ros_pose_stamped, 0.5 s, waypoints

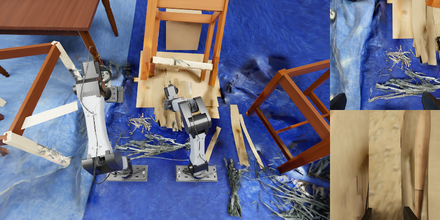R 427 -55 88, 54 4 -84, 11 -99 2, 39. L 276 228 398, 47 1 -88, 1 -100 0, 92. Camera -180 -21 1079, 49 1 -87, 1 -100 0
right_pose: {position: {x: 0.4273, y: -0.0548, z: 0.0877}, orientation: {x: -0.958, y: -0.054, z: -0.283, w: 0.006}}
right_gripper: {position: 0.0385}
left_pose: {position: {x: 0.2757, y: 0.2275, z: 0.3982}, orientation: {x: -0.970, y: -0.006, z: -0.241, w: 0.004}}
left_gripper: {position: 0.0922}

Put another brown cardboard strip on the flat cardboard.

right_pose: {position: {x: 0.4587, y: 0.0154, z: 0.0397}, orientation: {x: -0.960, y: -0.018, z: -0.278, w: -0.023}}
right_gripper: {position: 0.0203}
left_pose: {position: {x: 0.2758, y: 0.2275, z: 0.3985}, orientation: {x: -0.970, y: -0.006, z: -0.242, w: 0.003}}
